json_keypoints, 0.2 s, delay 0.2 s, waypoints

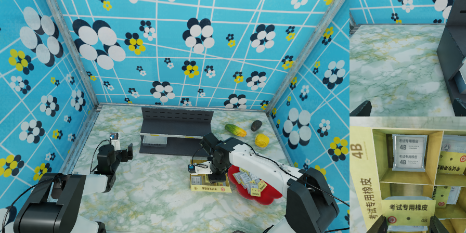R 254 -132 74, 2 3 -100, 100 2 2, 45. L 388 304 82, 92 2 -40, 3 -100 1, 93. Camera -51 45 797, 67 0 -74, 3 -100 3
{"right": {"points": [251.2, -134.8, 194.0, 221.1, -132.3, 73.4, 286.2, -131.1, 74.7]}, "left": {"points": [278.6, 301.7, 130.3, 389.9, 247.7, 82.8, 387.0, 360.4, 81.5]}}

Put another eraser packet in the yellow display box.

{"right": {"points": [250.8, -135.1, 183.9, 213.2, -132.9, 63.5, 291.1, -132.0, 64.4]}, "left": {"points": [278.6, 301.6, 130.5, 389.9, 247.4, 83.0, 387.2, 360.1, 81.8]}}
